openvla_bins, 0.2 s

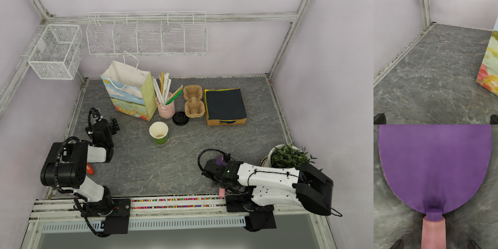R 164 257 942, 5 30 95, 99 10 -8, 57. L -413 -14 1007, -42 -55 72, 90 -33 27, 92. Camera 955, 0 -53 -85

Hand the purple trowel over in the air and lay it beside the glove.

128 128 128 128 128 128 45 128 128 128 128 128 128 255
